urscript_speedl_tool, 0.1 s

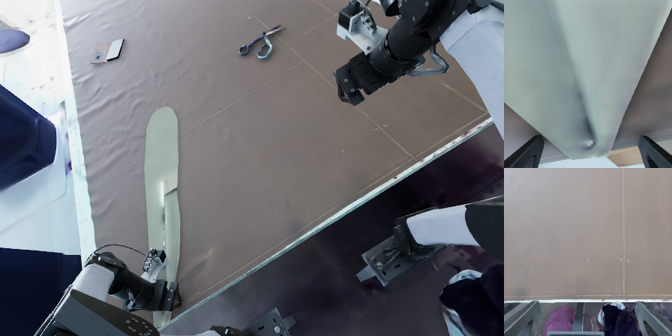R 124 393 376, -21 89 41, 88 -1 47, 92. L -431 686 -6, 2 97 -22, 100 -2 2, 92. Camera 705, -22 85 47, 97 25 0

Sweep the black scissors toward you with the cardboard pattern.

speedl(in_tool([0.000, 0.000, 0.000, 0.00, 0.00, 0.00]), a=5) # right
rq_move(0) # right
speedl(in_tool([0.001, 0.009, -0.002, 0.10, 0.01, 0.03]), a=5) # left
rq_move(11) # left
